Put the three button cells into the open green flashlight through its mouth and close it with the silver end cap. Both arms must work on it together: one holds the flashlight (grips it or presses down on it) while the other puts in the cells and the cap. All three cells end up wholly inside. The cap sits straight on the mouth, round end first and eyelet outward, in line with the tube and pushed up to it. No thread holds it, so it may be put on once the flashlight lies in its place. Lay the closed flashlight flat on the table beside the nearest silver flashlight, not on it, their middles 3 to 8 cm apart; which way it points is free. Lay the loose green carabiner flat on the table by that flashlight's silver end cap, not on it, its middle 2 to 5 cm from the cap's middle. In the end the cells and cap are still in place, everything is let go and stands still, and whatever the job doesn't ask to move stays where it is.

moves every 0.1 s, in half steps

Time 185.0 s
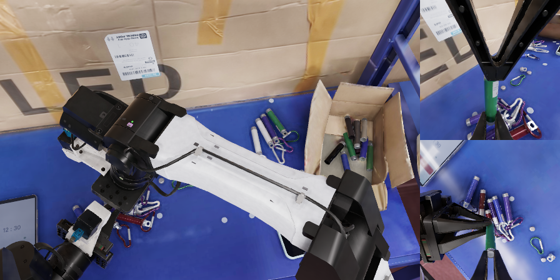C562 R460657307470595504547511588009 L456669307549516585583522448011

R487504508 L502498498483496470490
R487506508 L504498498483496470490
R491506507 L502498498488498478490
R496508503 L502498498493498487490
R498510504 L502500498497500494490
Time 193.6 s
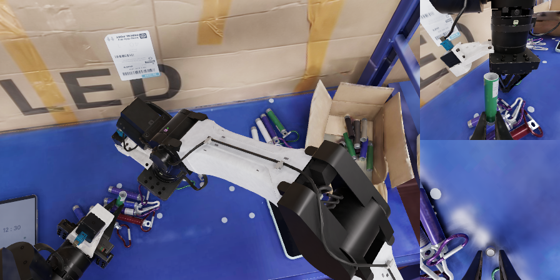C562 R473685324478597513555501584021 L456669307550516585580529447011

R506500499
R508506499
R510512499497502496500
R510512499
R500500500500500500500
hold
R502498500
R502496500
R502496500
R502496500
R502496500500500500486
R504496500500500500486
R502496500500500500494
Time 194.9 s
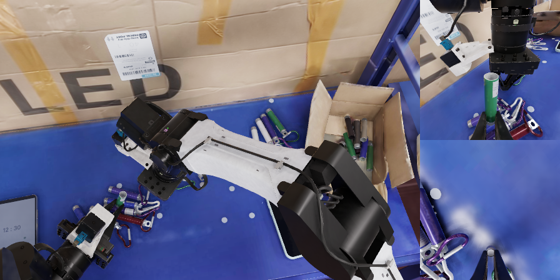C562 R473685324478597513555501584009 L456669307550516585580529447011

R502496500
R502496500
R502496500
R502478500
R502460500
R502430498
R498404500
R493378491500498504500
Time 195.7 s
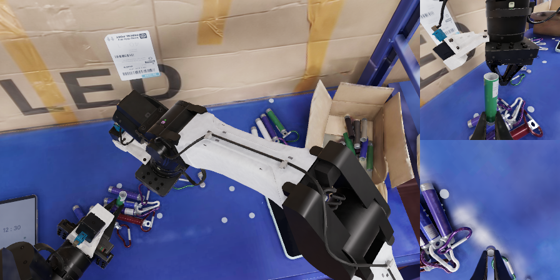C562 R473679325479597512555501584009 L456669307550516585580529447011

R492360479497496506500
R490348463495494509500
R488344446491490511500
R485370426489490511500
R482400417489490511500
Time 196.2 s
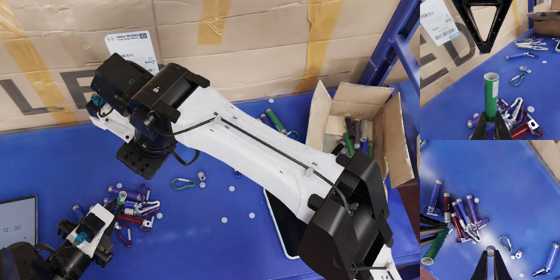C562 R468657321474596510551505586009 L456669307550516585580529447011

R487434420489492507500
R490446434491494507500
R491446455495498509500
R490448467497500512500
R489450471498500514500
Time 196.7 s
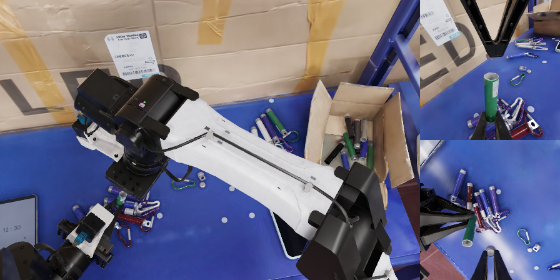C562 R466655312475597503548510587009 L456669307550516585580529447011

R489454471500500514500
R489456471500500514500
R487462472501500512500
R485466476501500512500
R487470476501500512500
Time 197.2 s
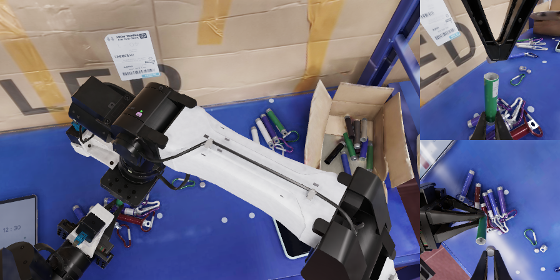C562 R464655308473596503547511587009 L456669307550516585580529447011

R490470479501500510500
R494464485501500510500
R493458489503500512500
R495458491503502512500
R495458491503502512500
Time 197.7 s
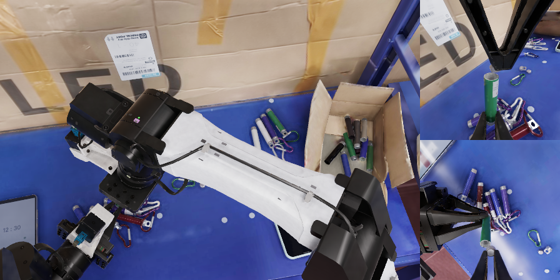C562 R464656307473596502547512587009 L456669307550516585580529447011

R495458491503500510500
R497460492501500510500
R497460492501500510500
R497460490501500510500
R497460492503500510500
R497460492503500510500
R497460492503500510500
R497460492501500508500
R499460492501500508500
R499464492501500508500
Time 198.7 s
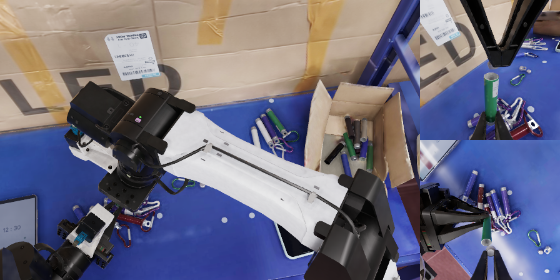C562 R463655307471596502547512587009 L456669307550516585580529447011

R497466492501500508500
R497468492501500508500
R497470492501500506500
R497472492501500506500
R499474492501500506500
R499474494501500506500
R499474494501500506500
R499474494501500506500
R499474494501500506500
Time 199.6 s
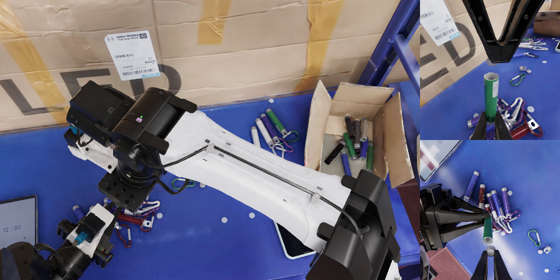C562 R463654306471596503547512587009 L456669307550516585580529447011

R499474494501500506500
R499478494
R499486494
R498498496
R498506498
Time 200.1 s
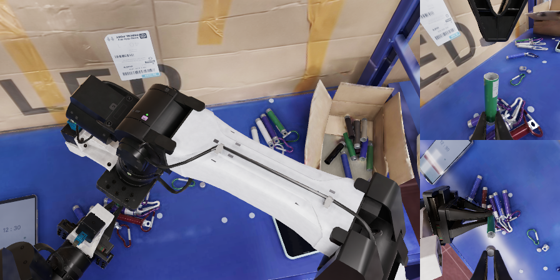C562 R463650306468595504547512588009 L456669307550516585580529447011

R498508498
R498508498
R498508498
R498508500
R498514500
R498520500497500496500
R498520498
R498522500
R496528500495500493500
R498528500495500493500
R498534500495500493500
R496540500495500491500
R496540500495500491500
R498546502495500489500
R498552502493500489500
R498552502493500489500
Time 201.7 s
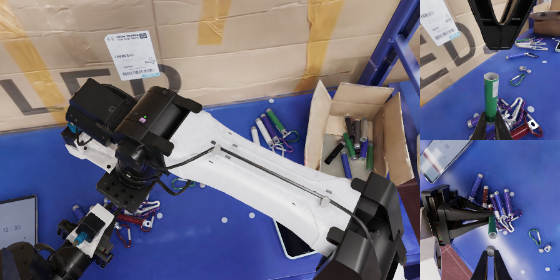C562 R463651305469595503547513587009 L456669307550516585580529447011

R498554502493500489500
R498554502493500489500
R498552502493500489500
R498554502493500489500
R498556502493500489500
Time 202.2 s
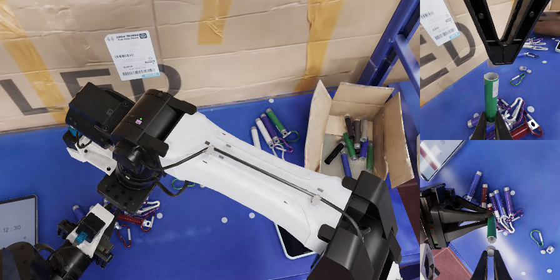C562 R463654305470595502547513587009 L456669307550516585580529447011

R498550502493500489500
R500554502493500489500
R500556502493500489500
R500550500493500489500
R500548500493500489500
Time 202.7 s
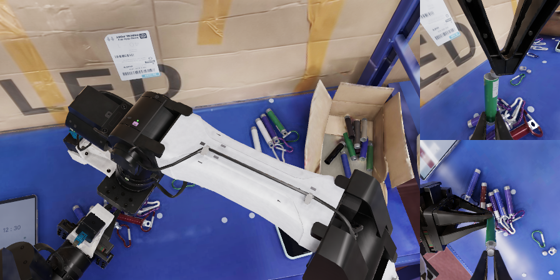C562 R463656305472596501547513587009 L456669307550516585580529447011

R500546500495500491500
R500542500495500491500
R500542500495500491500
R500540500495500491500
R502540500495500491500
R502540500495500491500
R500540500495500491500
R502540500495500491500
R502540500495500491500
R502540500495500491500
R502540500495500491500
R502540500495500491500
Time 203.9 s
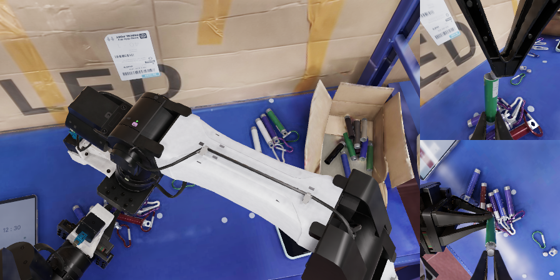C562 R463657305472596501547513587009 L456669307550516585580529448011

R502540500495500491500
R500500500500500500500
R500500500 L502492502
R502496500 L502488502508504503490
R502496500 L502488502506502503490
R498496502 L502488502506502503490
R494498503502500502500 L502488502506504503490
R489496507503500504500 L502488502506502503490
R485494510505500507500 L502488502506502503490
R485494510505500507500 L502488502506504503490
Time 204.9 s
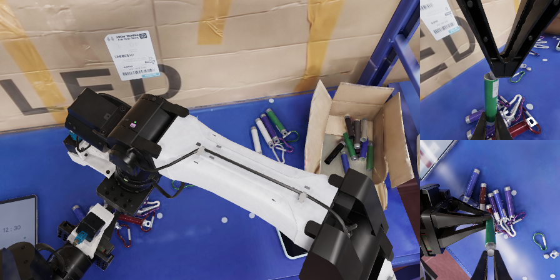C562 R462658306472596501547513587009 L456671306549518585581526448011

R485492508505500507500 L502488502506502503490
R487494508503500506500 L502488502506502503490
R489494507 L502490502506504503490
R491496505 L502490502506504501490
R493494505 L502490502506502501490
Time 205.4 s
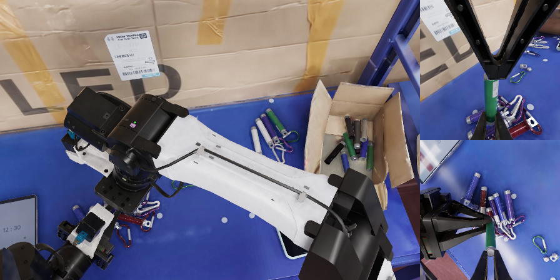C562 R461658306470595501547513587009 L456670307549518585581527448011

R493494505 L504490500506504501490
R493494505 L504490500506504501490
R493494505 L502492500506504501490
R495496505 L502492500506504501490
R493496505 L504492500506504501490
R496496503 L506492501504504500490
R496496503 L506492501504504500490
R496496503 L504492500
R496496503 L504492500
R496496503 L504492500
R496496503 L504492500
R496496503 L504492500
R496496503 L504492500
R496496503 L504492500
R496496503 L504492500
R496496503 L504492500
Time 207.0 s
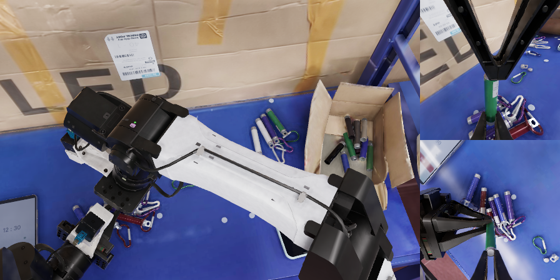C562 R461658306470595501547513587009 L456670307548517586581527449011

R496496503 L504492500
R496496503 L504494500
R496496503 L504494500
R496496503 L504494500500502496490
R493496505 L504494500497502490490
R491498507503500504500 L504494498492500483490
R491500507 L504496498488500478490
R491502507 L504498498487500476490
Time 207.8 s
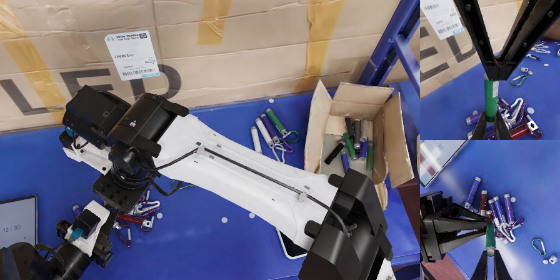C562 R460657307468595502547513587009 L456669307548517586584521449011

R491502505 L504498498487500474490
R493504505 L504498498490500481490
R498504504 L504498498493502487490
R500506502 L504500498497502492490
R500506500 L504500498
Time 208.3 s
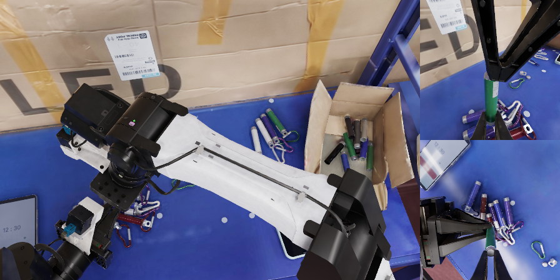C562 R459657308467594503546513588009 L456669307548516586586510450011

R502506500 L504498498
R502508500 L504500498
R502508500 L504500498
R502508498 L504500498
R502508498 L504500497498504496490
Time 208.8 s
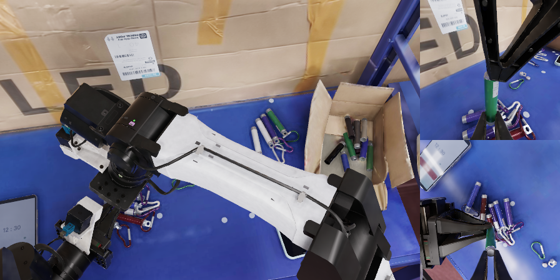C562 R458656308467594503546513588009 L456669307548516586586509450011

R504508498 L504500498497502494490
R504508498 L504500498497502494490
R504508498 L504500498
R504508498500500498513 L504500498
R504508498500500498513 L504500498
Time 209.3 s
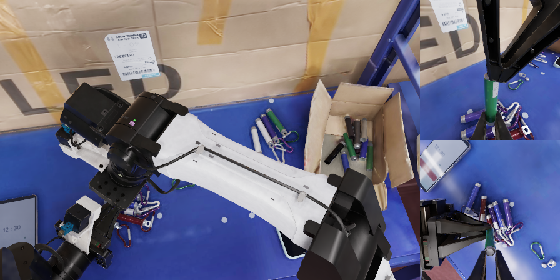C562 R458656308466594504546513588017 L456669307550515585586507449011

R504508497498500498509 L504500498
R509508493 L498508500
R511502491 L494514501492494497490
R513500492 L492516501490494497490
R515492492 L492518503490492497490
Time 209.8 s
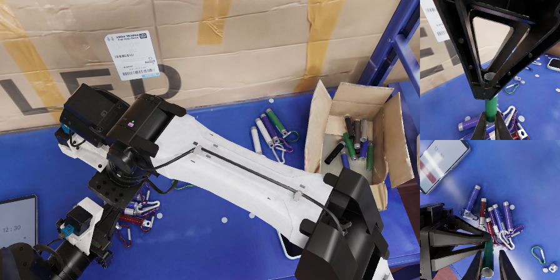C562 R457657309465594504546513588021 L458667306553513584583510446011

R519484490 L492520503488492497490
R523470491 L490520503488490497490
R527458489 L490520503488490497490
R527444489 L490520503488490497490
R529440489 L490520503488490497490
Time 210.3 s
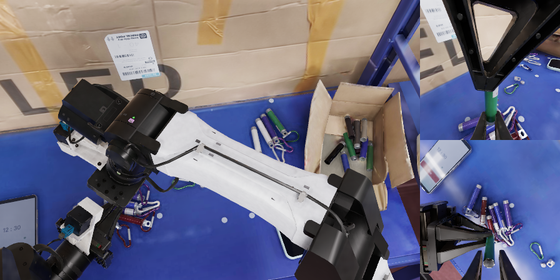C562 R458654308466594504546513588021 L458667306553512584583510446011

R534440488 L490520503488492497490
R536442486 L490520503488492497490
R560454503499508494500 L492516501495494505490
R584464518501518492500 L492514503504496515490
R598472526503524492500 L492512503508496521490
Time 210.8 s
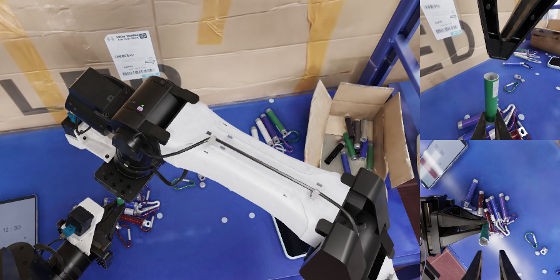C562 R464652310470595503550513585021 L457668306553514584583511446011

R601464534507530495500 L492512503509496525490
R592460539512532499500 L492512503511498527490
R590466543514534498500 L492512501511498527490
R569470530512526499500 L494512501508498521490
R561490527512528497500 L494510501503496512490
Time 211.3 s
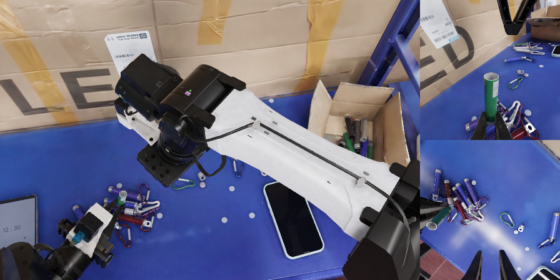C562 R479653317475596511566509575021 L457668306552514584580527446011

R560508523512530497500 L494510501499496506490
R566520522511534495500 L494510501498494504490
R555528525512536497500 L494510501498494504490
R545528528516538498500 L492510501496494502490
R536528522516534500500 L494510501496494502490
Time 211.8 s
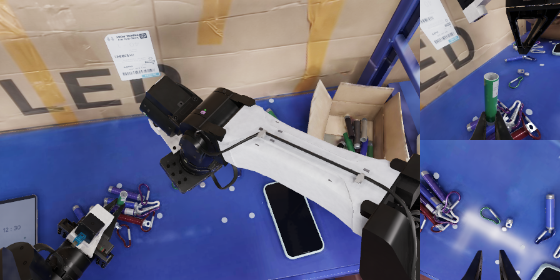C562 R488666320483597516578503562021 L457668307552514584579529446011

R528514519516530500500 L494510501496494502490
R522502517516522504500 L494510501496494502490
R516496516514516504500 L494510501496494502490
R517496510512510503500 L494510501496496502490
R517492508510508501500 L494510501496496502490
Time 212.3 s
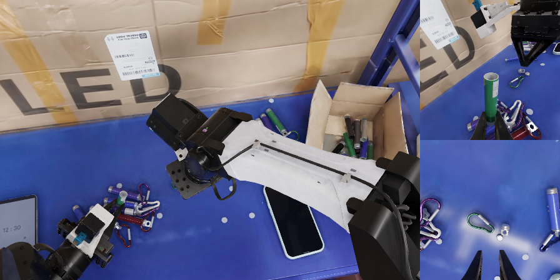C562 R490674321485597521584501554021 L457668307552514584579529446011

R517488508508506501500 L494510501
R517486506508506501500 L494508501
R518488504506506501500 L494508501
R520494502506504499500 L494508501
R518494502504504498500 L494508501
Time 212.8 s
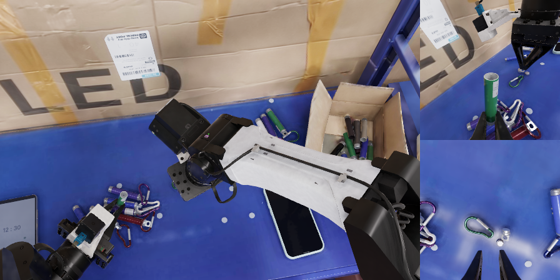C562 R490677322484596522585502553021 L457668307552515584579529446011

R518492502504504498500 L494508501
R518490502504504497500 L494508501
R520488500504504497500 L494508501
R520488498502504496500 L496506502
R522488499503504494500 L496504502
